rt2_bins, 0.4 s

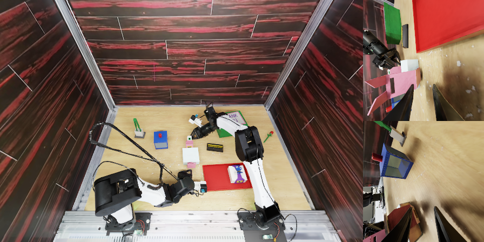R 439 -4 38, -12 77 -62, 57 -46 -68, 43. L 209 15 37, 74 -41 -54, -57 5 -82, 38. Camera -123 50 883, 64 1 -77, 0 -100 -1

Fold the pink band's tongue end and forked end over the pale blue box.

0 127 127 124 127 130 129 160 129 129 129 127 127 131 149
